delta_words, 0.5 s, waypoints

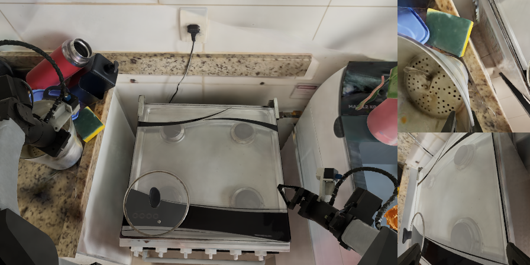R 253 759 220, -51 53 67, 70 71 -2, 93. L -367 623 320, -5 95 32, 87 20 -45, 17. Camera 779, -1 88 48, 100 1 0

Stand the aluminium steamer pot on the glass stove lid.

R left 1 up 1 tipaway 0 L right 2 down 6 near 4 tipnear 1 close 17
